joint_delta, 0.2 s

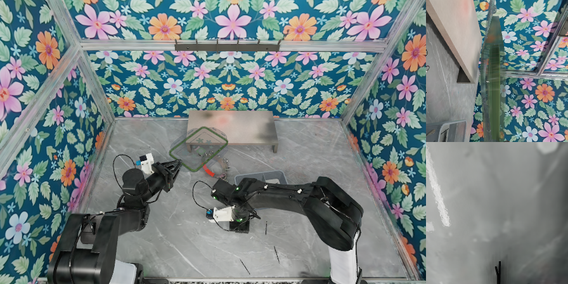R joints 53 115 74 -50 1 -29, 207 -21 14, -1 -2 -100, 99 -11 -1, 1. L joints -3 82 21 56 36 -88, 358 186 183, 77 -63 -10, 9 -6 99, 11. Camera -117 69 886, 63 0 -78, 0 -100 0

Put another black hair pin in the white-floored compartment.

R497458530442492620499 L500500500500500500489
